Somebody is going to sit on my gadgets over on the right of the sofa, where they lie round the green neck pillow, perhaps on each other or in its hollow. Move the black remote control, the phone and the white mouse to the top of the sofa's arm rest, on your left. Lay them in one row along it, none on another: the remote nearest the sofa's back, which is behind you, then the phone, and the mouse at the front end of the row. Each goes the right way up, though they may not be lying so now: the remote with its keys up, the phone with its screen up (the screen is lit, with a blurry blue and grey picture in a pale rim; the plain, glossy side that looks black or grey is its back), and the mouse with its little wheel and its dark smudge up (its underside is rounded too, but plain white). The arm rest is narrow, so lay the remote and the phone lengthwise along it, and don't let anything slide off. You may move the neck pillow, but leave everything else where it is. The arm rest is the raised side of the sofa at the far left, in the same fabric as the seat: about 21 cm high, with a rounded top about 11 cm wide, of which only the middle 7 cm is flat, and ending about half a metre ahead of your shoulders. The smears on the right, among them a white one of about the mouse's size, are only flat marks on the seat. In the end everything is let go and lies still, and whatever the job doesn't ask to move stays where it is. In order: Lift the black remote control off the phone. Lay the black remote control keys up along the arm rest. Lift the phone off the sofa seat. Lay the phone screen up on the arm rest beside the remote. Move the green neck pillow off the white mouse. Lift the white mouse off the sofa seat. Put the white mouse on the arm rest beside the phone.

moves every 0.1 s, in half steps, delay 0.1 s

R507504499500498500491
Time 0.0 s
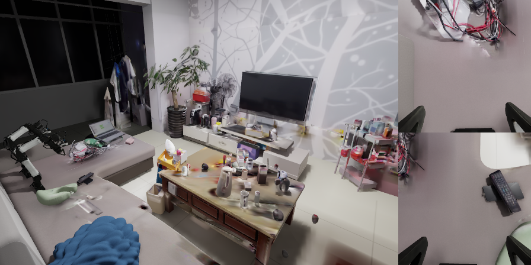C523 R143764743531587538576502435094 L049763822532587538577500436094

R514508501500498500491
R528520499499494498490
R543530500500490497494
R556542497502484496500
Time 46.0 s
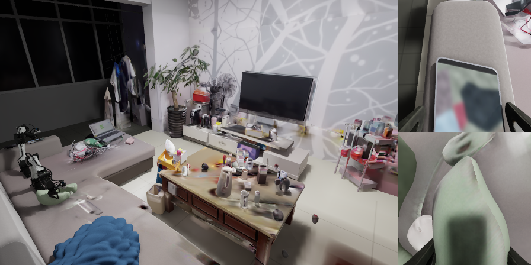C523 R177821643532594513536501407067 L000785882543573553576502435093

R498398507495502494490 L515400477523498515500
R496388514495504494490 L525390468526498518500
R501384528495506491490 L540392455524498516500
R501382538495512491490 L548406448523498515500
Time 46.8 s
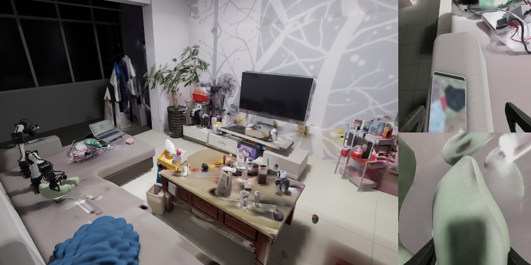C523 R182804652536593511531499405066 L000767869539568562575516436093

R520448604499542496490 L613496419500496503500
R526460607499546496490 L615506420497494503500
R532466605498550491490 L619520417493492501500
R541464594497552487490 L617530418490490498500
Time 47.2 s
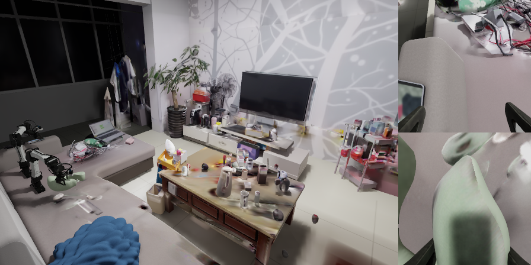C523 R185804672531595509519503402066 L014769855542570557573512432093

R541470578494552484490 L607538419489488496500
R540474566493548482490 L597540425489484496500
R537486550494544484490 L580538437493484498500
R537496540494538484490 L568534444494482500500
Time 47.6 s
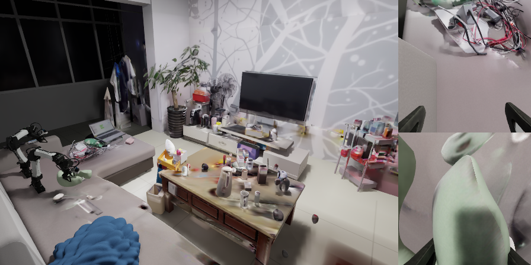C523 R189807687531595503502502400066 L034777841546574549571502430093

R536510524494532487490 L549526458497482500500
R533524517494526490490 L537522466500482500500
R531536505495520491490 L520514477503482500500
R527538498495516491490 L510510481506484500500
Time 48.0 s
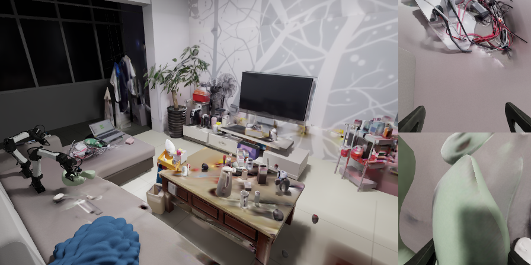C523 R190814692529596499492502400066 L043783833546577545573497432093

R527530495495512488490 L499500493508486501500
R530522495494508487490 L494496500510488502500
R529512497494506484490 L493494504510492502500
R529506497494506484490 L493494504511494504500
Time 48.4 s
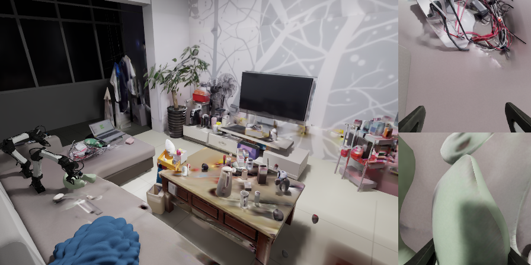C523 R190822692527596499489502401066 L044783832545576546575496434093

R527500498494506484490 L493494501511494504500
R523500496492506488490 L493494501510494502500
R522500495492504488490 L496494501508496503500
R520500493491504489490 L497494503507498502500
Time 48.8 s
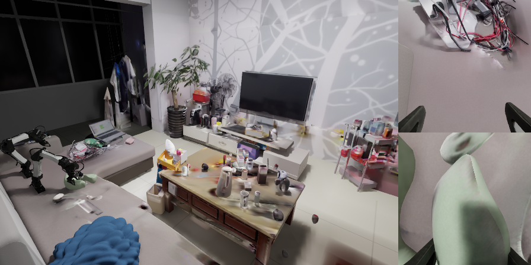C523 R191823693529596500489503401066 L043783832543575549576498436093

R520500493491504489490
R519500492491504489490
R519500492491504489490
R519498492491504489490
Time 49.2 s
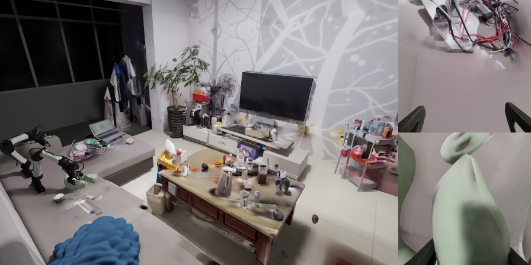C523 R191823693529596500489504401066 L043783832542575551577500436093

R519498492491504489490
R518498493491504489490
R518498493489504491490
R516498491489504491490
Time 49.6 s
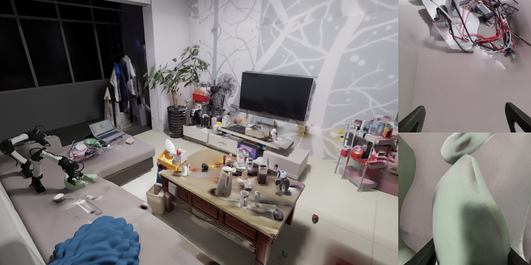C523 R192824693529596500489504401066 L043783832542575551577500436093

R516496491491504492490
R516496491491504492490
R516498491491506492490
R516498491491506492490
R516496491491504492490
R516498491491504492529
R516498491491506492529
R516498491491506492525
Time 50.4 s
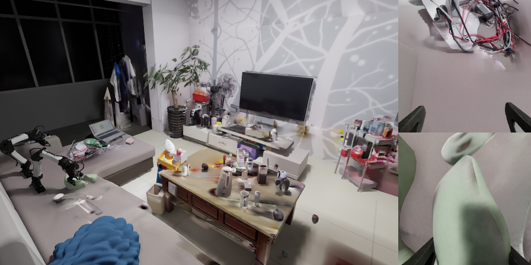C523 R193824693531595500489503401093 L043783832542575551577500436093

R509498492492504494500
R508492494493502495500
R505492496496502495500
R503486497
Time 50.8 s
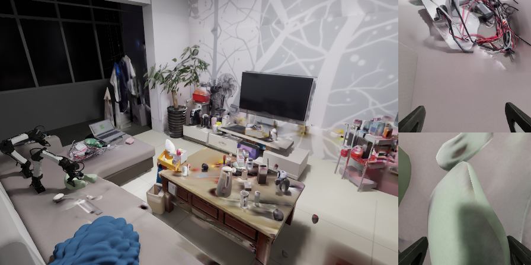C523 R193824692532595496487500401093 L043783832542575551577500436093

R503482500499500496500
R503474500499500493500
R501464502499498490500
R501450502501498486500
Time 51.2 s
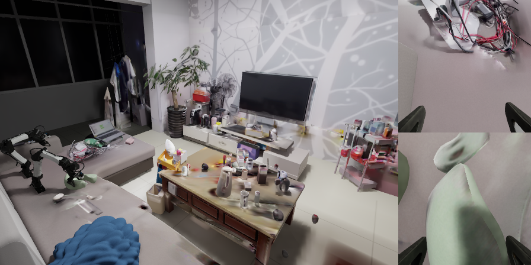C523 R194824692532595495486499401093 L043783832542575551577500436093

R501436502501498483500
R502418499500498479500
R500408497499496474500
R490408485496490474500
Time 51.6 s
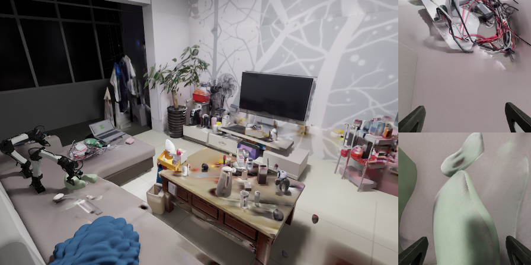C523 R194817692539592495486500401093 L043783832542575551577500436093

R481412472494486474500
R469420455488476476500
R465426441485470476500
R456438430479460479500
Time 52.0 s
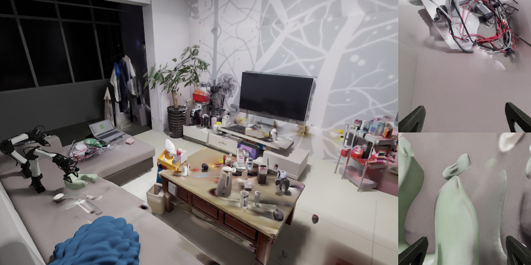C523 R189808685547588492491495401093 L043783832542575551577500436093

R453448430477450480500
R449472428477442485500
R448492426477436488500
R450510432479434491500
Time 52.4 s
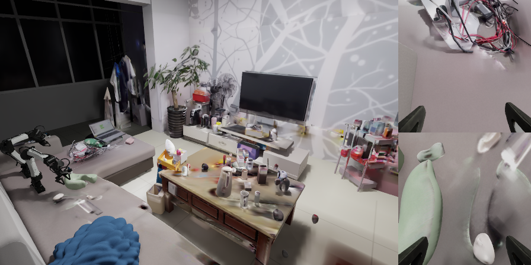C523 R179806669551586491507485401093 L043783832543575551577500436093

R453518442481432493500
R468518459485436492492
R477522473488442492492
R487528485493452495491
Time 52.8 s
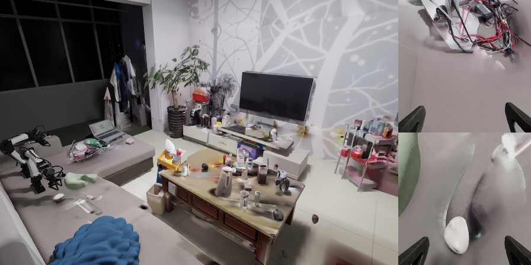C523 R171812658550587495529478407086 L043783832543575551577500436093

R492540494500460500500
R497536500503468500500
R498528504506474498500
R502510509506480495500
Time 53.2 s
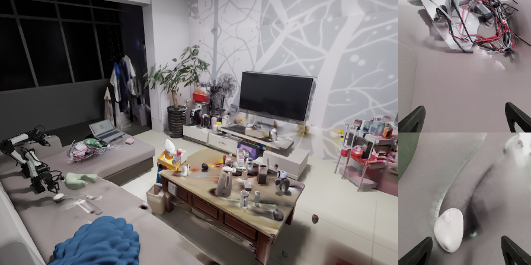C523 R168820655546589499542478412082 L043783832543575551577500436093

R505500512506486492500
R506494513506488492500
R506494513508490494500
R506494513508490494500
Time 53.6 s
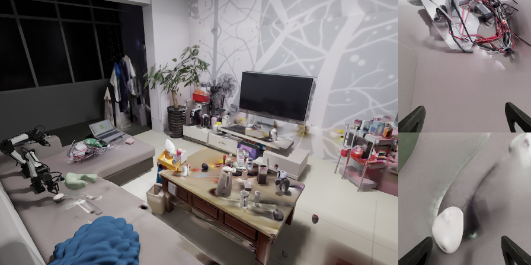C523 R168820655546589500544477413082 L043783832543575551577500436093

R506492513509490492500
R505494512508492494500
R502496509506496495500
R502496506
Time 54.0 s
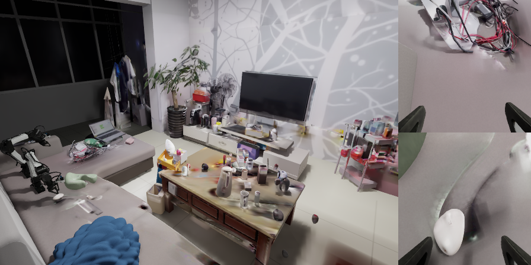C523 R169820656548588504546478414082 L043783832543575551577500436093

R501498504
hold
hold
hold
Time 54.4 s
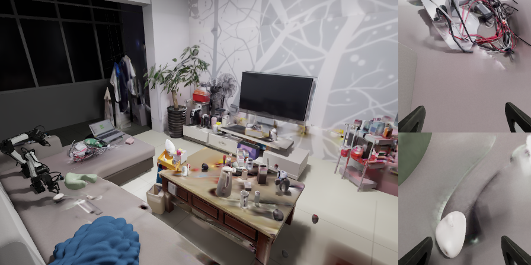C523 R169820656549587505547479414082 L043783832543575551577500436093

hold
R497504500500500503500
R497508500501500504500
R494518500504502507500
R493528501505502509500
R491536502508502512500
R491540502509502513500
R490546503510502515500
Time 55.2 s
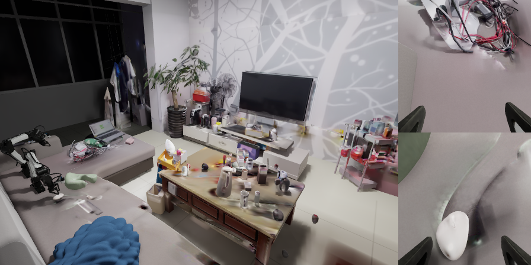C523 R169824657545589508547484413082 L043783832543575551577500436093

R488548505510502515500
R490546503510502515500
R490546503510504515500
R491540505509504513500
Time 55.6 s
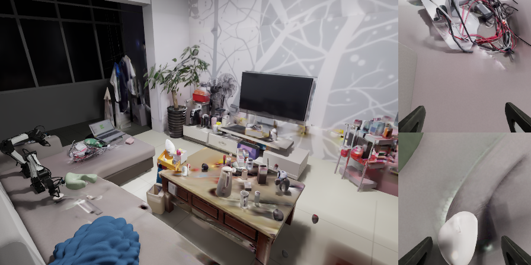C523 R167832658539591513548492413082 L043783832543575551577500436093

R493532504506502510500
R494522502506502508500
R496520501505504506500
R496516501504504505500
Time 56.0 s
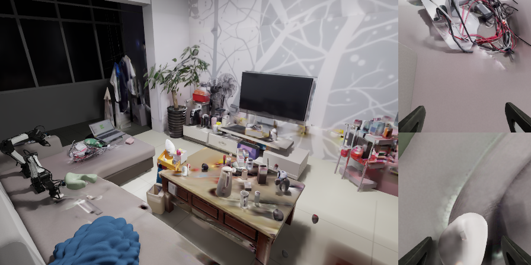C523 R166836658535592515548496412082 L043783832543575551577500436093

R498512501
R498508501
R498508501
R497508503504502505500
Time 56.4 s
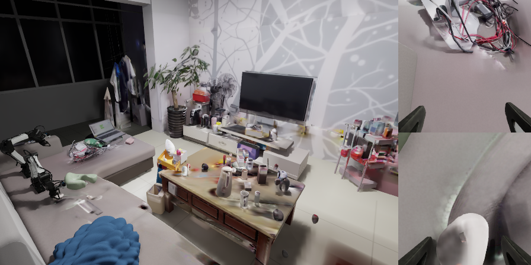C523 R166836658535592515548496412082 L043783832543575551577500436093

R497510503504502505500
R497508503
hold
hold
hold
